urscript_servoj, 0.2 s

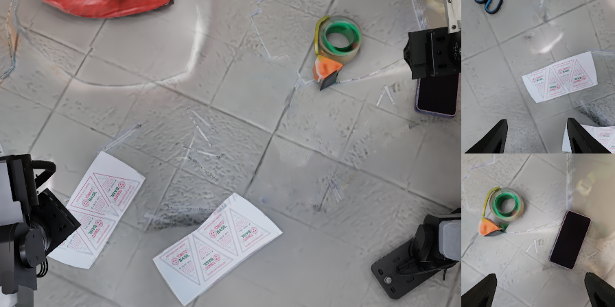R joints -31 73 68 -59 -5 -8, 264 -452 201, 42 -16 -90, -38 -93 -1, 92. L joints -22 96 90 -69 -11 -31, 344 206 196, 31 8 -95, 19 -98 -2, 64. Camera 114 24 950, 23 -14 -96, -53 -85 0
servoj([-0.5375, 1.2823, 1.1869, -1.0249, -0.0792, -0.1315]) # right
rq_move(0) # right
servoj([-0.3850, 1.6669, 1.5708, -1.2075, -0.1969, -0.5486]) # left
rq_move(77) # left

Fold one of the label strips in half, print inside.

servoj([-0.5976, 1.3116, 1.1195, -0.9316, -0.0571, -0.0927]) # right
servoj([-0.4495, 1.7997, 1.6687, -1.1852, -0.2311, -0.7170]) # left
rq_move(97) # left
